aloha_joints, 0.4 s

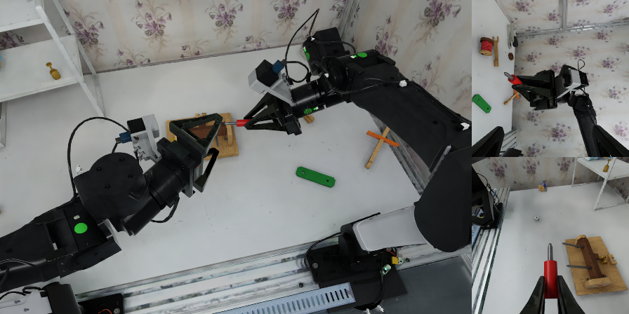R joints 7 77 64 -52 -60 -59, 258 -121 237, 10 89 -45, 99 -14 -4, 14. L joints -69 63 42 17 -18 -86, 184 -33 304, 63 -77 -7, -4 -12 99, 92. Camera -115 -8 712, 52 -12 -84, -21 -98 0
[-1.201, 1.095, 0.731, 0.291, -0.321, -1.499, 0.98, 0.130, 1.351, 1.122, -0.901, -1.053, -1.023, 0.15]

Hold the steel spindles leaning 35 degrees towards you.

[-1.397, 1.153, 0.724, -0.016, -0.806, -1.206, 0.99, -0.037, 1.766, 1.222, -0.972, -1.080, -1.490, 0.00]
